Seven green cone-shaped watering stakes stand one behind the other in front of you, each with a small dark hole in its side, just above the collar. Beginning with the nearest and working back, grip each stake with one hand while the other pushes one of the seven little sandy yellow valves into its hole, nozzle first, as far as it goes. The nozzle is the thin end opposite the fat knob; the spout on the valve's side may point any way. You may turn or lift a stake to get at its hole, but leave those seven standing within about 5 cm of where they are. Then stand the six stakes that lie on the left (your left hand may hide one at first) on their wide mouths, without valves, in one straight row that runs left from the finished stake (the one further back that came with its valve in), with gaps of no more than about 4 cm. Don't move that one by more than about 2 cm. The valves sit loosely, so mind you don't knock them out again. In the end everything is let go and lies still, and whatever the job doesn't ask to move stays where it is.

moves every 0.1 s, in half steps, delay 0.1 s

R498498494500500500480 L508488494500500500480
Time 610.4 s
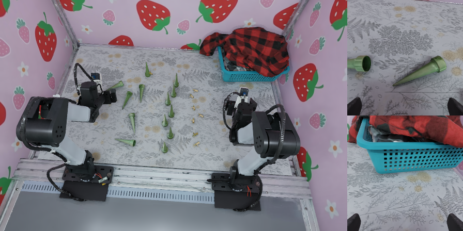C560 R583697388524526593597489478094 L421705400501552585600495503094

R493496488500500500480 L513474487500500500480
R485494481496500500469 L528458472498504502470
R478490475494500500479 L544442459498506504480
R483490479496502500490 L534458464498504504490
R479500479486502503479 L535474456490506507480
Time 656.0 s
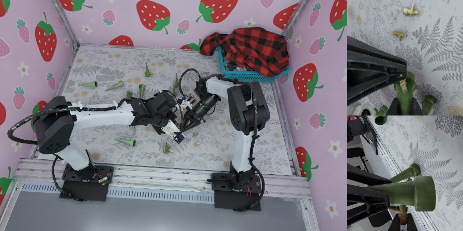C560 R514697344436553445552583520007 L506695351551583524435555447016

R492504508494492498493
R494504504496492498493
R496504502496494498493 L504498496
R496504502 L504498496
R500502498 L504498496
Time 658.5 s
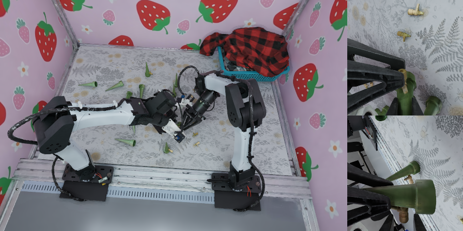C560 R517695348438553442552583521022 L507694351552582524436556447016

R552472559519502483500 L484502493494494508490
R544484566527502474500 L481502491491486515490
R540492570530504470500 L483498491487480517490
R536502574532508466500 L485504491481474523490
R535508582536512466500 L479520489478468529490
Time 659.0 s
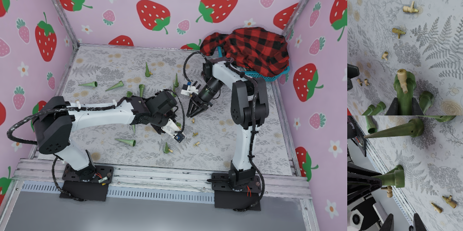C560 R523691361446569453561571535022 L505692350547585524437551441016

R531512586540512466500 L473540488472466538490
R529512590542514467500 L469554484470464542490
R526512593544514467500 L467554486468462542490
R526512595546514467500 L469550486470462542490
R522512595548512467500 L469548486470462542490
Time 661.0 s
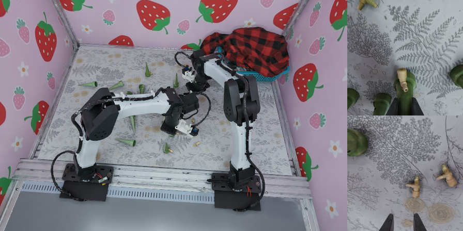C560 R529710398483598505583511554022 L502708347498600502462502408017

R511500523510508501500 L492500494496500504513
R511498523510508499500 L496488498
R513498523510508499500 L498474498
R513496523510508499500 L502460500
R511496519508506502500 L506444504502498498500
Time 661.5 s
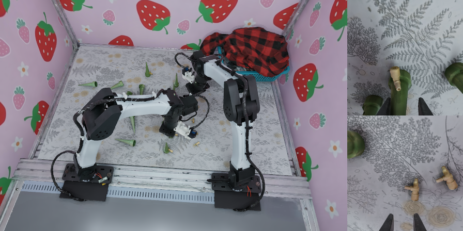C560 R530711398484598507584510553022 L500708346496600500462498407030

R507494514506506502500 L508434506
R500494508 L504426504502492494500
R498492504 L500420504502486494500
R498492502 L496412504502480492500
R498492500 L494404508503478488500
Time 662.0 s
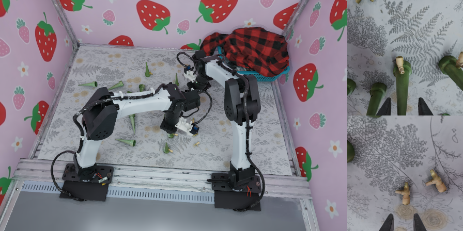C560 R531711400483598509585510551022 L501699347495600499467498406030

R498492500 L489398519505474486505
R498492500 L483394525505472486505
R498492500 L480414535505464482500
R498492500 L474436542503456482500
R498494500 L472466542503452480500
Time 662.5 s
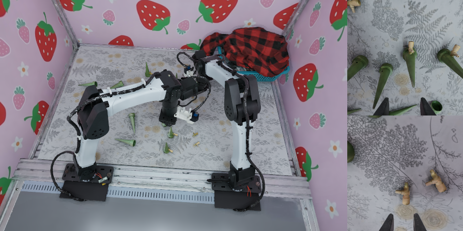C560 R531711400483598509585510551022 L499688351500600500483500401035

R498494500 L478486537503452482500
R500494500 L490492527505464484500
R500494502 L504490526507470482500
R500494500 L508488526509476479500
L506486526509478479500
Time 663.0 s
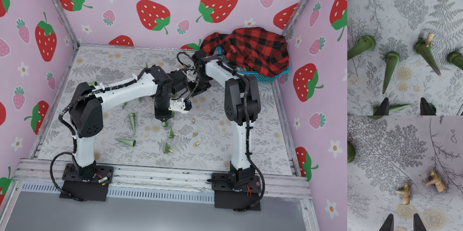C560 R531711400483598510585509551022 L493691356504600499510498401035

L504482526509480481500
L509476521511486483500
L507476522509490485500
L505476522509494487500
L501478524509496487500
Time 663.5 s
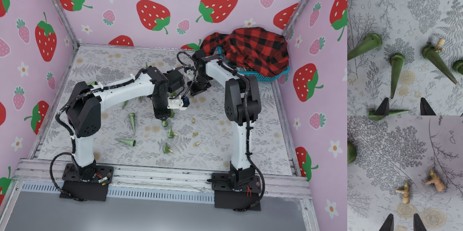C560 R531710400483598510585509551022 L493693358508600500519498402035

L501480522509498489500
L503478516507500490500
L505474512507502490500
L507474510508502492500
L507474510510502491500
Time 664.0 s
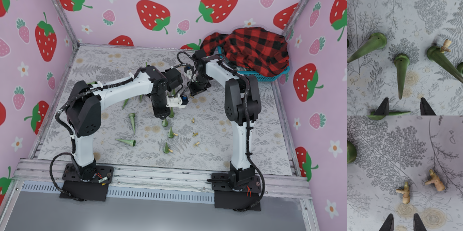C560 R531710400483598510585509551022 L492693360509600500521498402035

L507474510510502491500
L505474510510502491500
L502480508508502494500
L500490506
hold
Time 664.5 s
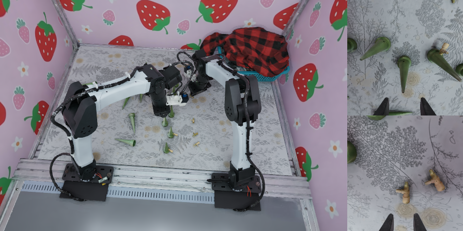C560 R531710400483598510585509551022 L493690361513599504521501402035

L498506502
L498506500
L498506500
L498504500
hold
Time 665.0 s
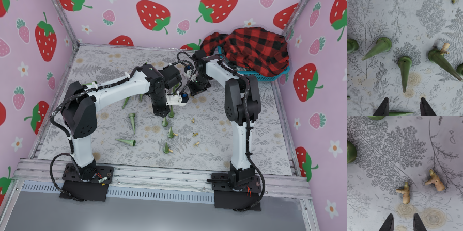C560 R531710400483598510585509551022 L493690361513599504520501402035

hold
R500508502 L502512500
R500516502 L502522500
R500530502 L504540502498500500500
R500544504 L506554502
R498546506 L510566503496500498500
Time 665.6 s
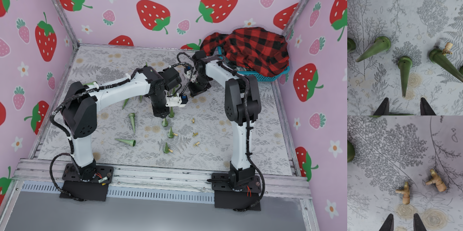C560 R531712400483598510585509551022 L492694361513599504520501402035

R498546508 L512576505
R498540506 L514574505
R498536504 L514568505
R500534502 L514554503
R500534500 L514544503
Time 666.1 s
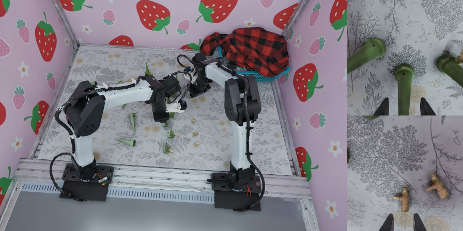C560 R531714401483598512585509551022 L493705361512599504520501402035

R500534500 L512532501
R500534498494498498500 L508524500
R502528498 L506520498
R502516498 L504518494494500500500
R500504502500498500478 L502520494494500500500
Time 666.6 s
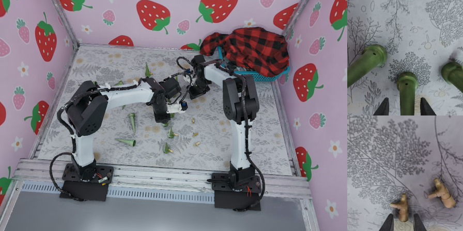C560 R531718400483598509585509551022 L494707362514599505520502402035

R500502502502500500478 L502520492492500502500
R500502500502500500493 L502518494494500502466
R502502500500500500493 L502512496496500500466
R502488498500500500493 L502490498498500498485
R502474498 L502478498498500500485
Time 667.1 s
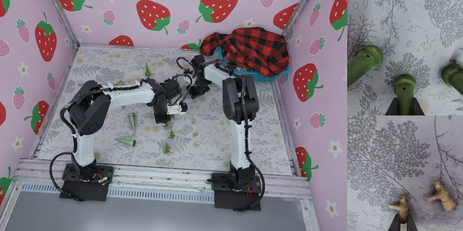C560 R531718401483598510585509552007 L494709361513599503520500402016

R503454484498498500493 L508458500504506498485
R504434472498498502493 L516438501508512496490
R505422452492494506493 L526430506517522491490
R504412440491490513493 L533428508525530486490
R502422428487486519493 L534434506531538484490
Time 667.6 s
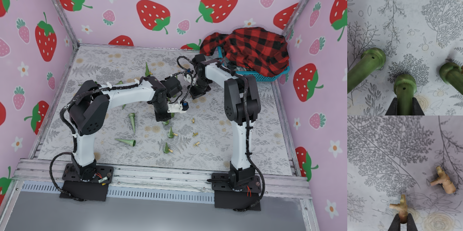C560 R532712397483598507584511553007 L495706362514599504514501401016

R503436418481484521493 L537434510537540482490
R501448414479482523493 L535442512539542482490
R497452414477480523493 L533452512539542482490
R495452414477480525493 L535458514541542482490
R493452416479480525493 L539456516543542479490
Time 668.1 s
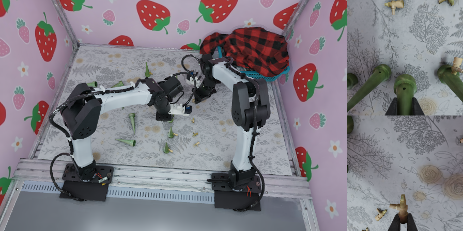C560 R533705384473596494577526559007 L500701362525596514490517402016

R493452414478482527493 L543454517543542477490
R491454414478482527493 L547450519543542475490
R489454417478482527493 L547450519543542475490
R489456415478482527493 L547452517543542475490
R485456417478482527493 L549452515539536476490
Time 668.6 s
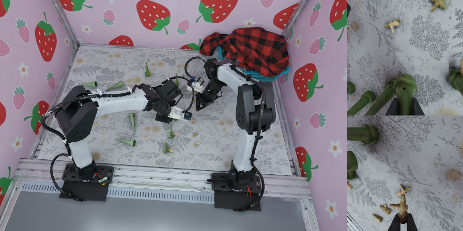C560 R533702372464591480568541562007 L503702364535591522470533410016

R483458419476482528493 L551452513535532476490
R484462439481486521493 L547450509527522478490
R483464443483488521493 L536450506521514481490
R481466445483490519493 L528452504515508485490
R479466443481490519493 L522456503511506487490
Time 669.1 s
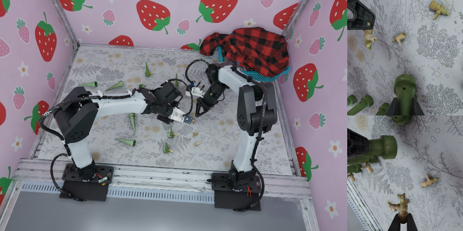C560 R531700363457584467556554563007 L508701365544586526460545420016

R473466456485494515493 L520456501511504487490
R472468466487496513493 L520456501509504487490
R470472472489496511493 L516460503509502487490
R472474476489498511493 L510472503506500492490
R473476484488498509493 L506486504
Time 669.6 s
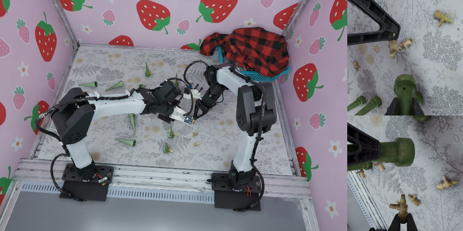C560 R529699360454581463552558563007 L510697365548583529460550423016

R473478488490500507493
R475480489490500507493
R481480487490502507493
R485482489490502507493
R487482489490504505493
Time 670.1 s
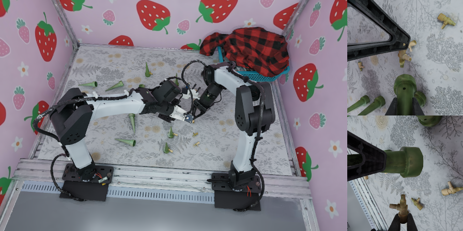C560 R527698360454580462550558564007 L510696365549582529461551423016

R487482489490504505493
R487482489490504505493
R489484489490502505493
R491488490492500502493
R496494492494500500493
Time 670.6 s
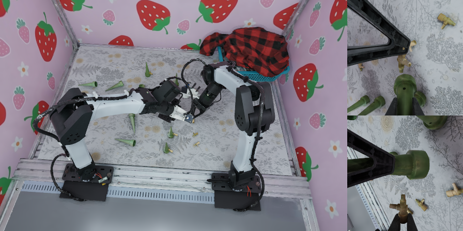C560 R525697359452578461549561561007 L510696365549582529461551423016

R500498494
hold
hold
hold
L498504500
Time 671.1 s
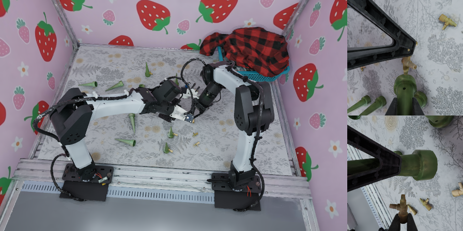C560 R525696358452578459550563560007 L510695366549582529461551423016

L498504500
R500500506496490494493
R499500512491482488493 L498504500
R497502514493482490493
R500506502495486490493
R504504494498490492493
R500502500500492494493
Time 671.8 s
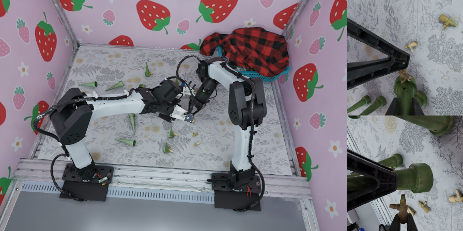C560 R523696361456577453548564560007 L510695366549582529461551423016

R496504504502494496493
R496506504502494496493
R498506504502496496493
R496506506
R500504504
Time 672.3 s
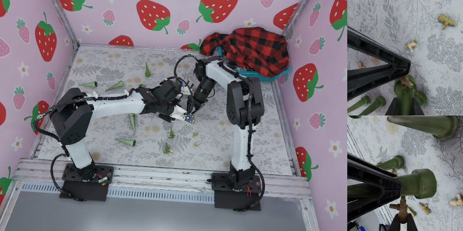C560 R521697361457577452547564561007 L510696366549582529461551423016

R500504504
R502504506
R502504506
R502504506
R502504506
R502504504
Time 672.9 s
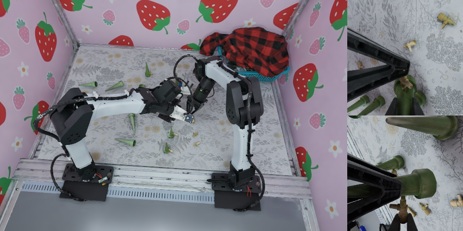C560 R521697361458577452547564561007 L510696366548582529461550423016

R502502504
R502502504
hold
hold
hold
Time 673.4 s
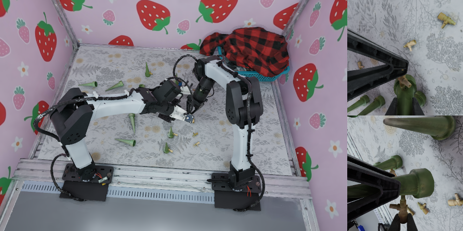C560 R521697362459578453548563562007 L510696366548582529461550423016

hold
R500502500498502498493 L502498500496492496490
R502500498498504498493 L502498500490484493490
R500500498496508496493 L502498500483474489490
R500500498496510494493 L502500500477464485490
R500500498494512492493 L502498500487480491490
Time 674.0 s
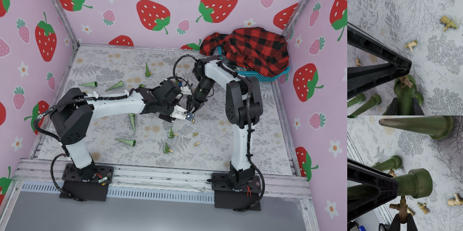C560 R521697362459578453549563560007 L510696365548583529468548418016

R500500498494512492493 L502498500498498496490
R500500498498504498493 L502496500512518505490
R500500500502496502493 L502496500521534509490
R500500500506490506493 L502496500516526507490
R500500500509486510493 L502496500508512502490
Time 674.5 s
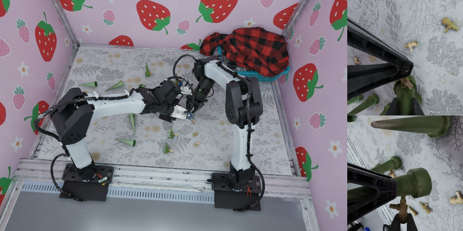C560 R521697362459578452552563558007 L510696365548583529466548419016

R500500500506490508493 L504496498494490494490
R498500500502496504493 L502496500483472487490
R498500500500500500493 L502496500489482491490
R498500500498504498493 L502496500498496496490
hold
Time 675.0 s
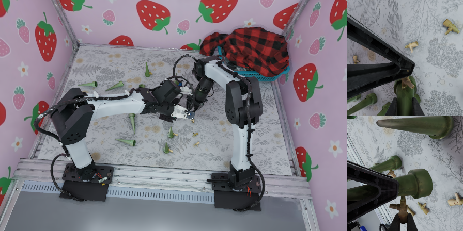C560 R521697362459578453550563560007 L510696365548583529473546415016

L502496500504504500490
hold
hold
hold
hold
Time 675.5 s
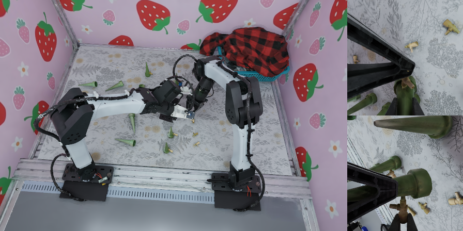C560 R521697362459578453551563559007 L510696365548583529473546415016

hold
hold
R500500498
R504500498 L502496500500498498490
R502500498 L502498500494490494490
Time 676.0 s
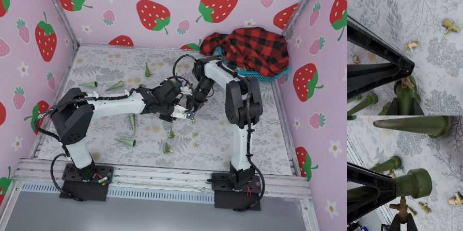C560 R521697362459578453552563559007 L510696365548583529471546416016

R502500496500498502493 L502498500487480491490
R502500496504492506493 L502498500498494496490
R502500496507486510493 L500498500508512504490
R502500496504492506493 L500498500519530509490
R502500496500498502493 L500498500525540513490
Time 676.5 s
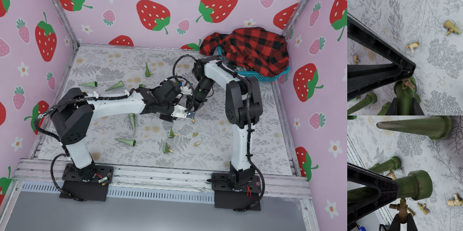C560 R521697362459578453549562561007 L510696366549582529470547417016

R502500494494508496493 L500498500512520507490
R502500494489516491493 L498500498498498498490
R502500494492514492493 L498500498481472489490
R502500496494510494493 L498500498471454484490
R502502496498500498493 L498500498481472489490
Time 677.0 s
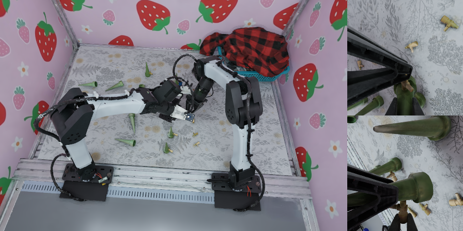C560 R520697362458578453553563557007 L511696366549582529467549419016

R502502496502492502493 L498500498498496498490
R502502496502492502493 L498500500504506502490
R502502496502494502493 L498500500502506502490
R502502496502494502493
R502502496
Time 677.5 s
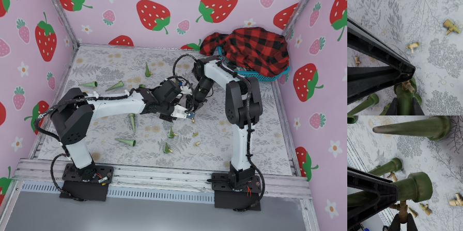C560 R520697362458578453553563557007 L510696366549582529471547417016

R502502496
R502502496
R502502496
hold
hold
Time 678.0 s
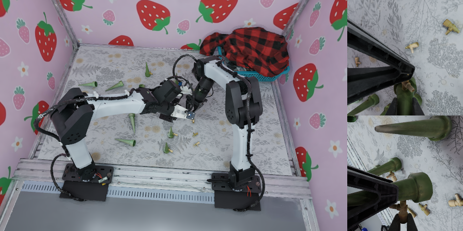C560 R520697362459578453551563559007 L511696365549582529471547417016

hold
hold
R498502500496496498493
R494502504496490496493
R492502506494486494493
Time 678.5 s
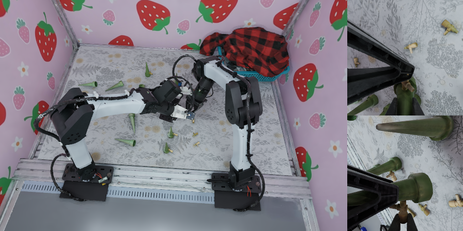C560 R520697362459578452550563559007 L510696365549583528470546416016

R492500508494484494493
R496500508496488496493 L504496502
R498500506496492496493 L506494502
R498500504 L506494502
R498500504 L506494502
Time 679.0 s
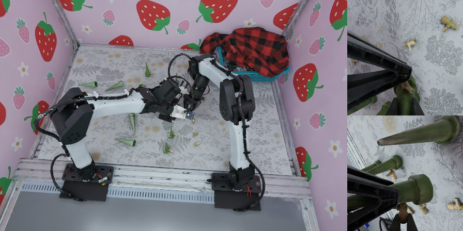C560 R519698363465577446547564561007 L509697365548583528470545416016

R502498502 L506494500
R506498502 L506494500
R506496502 L506494502
R506498500 L506494502
R506498500 L506494502
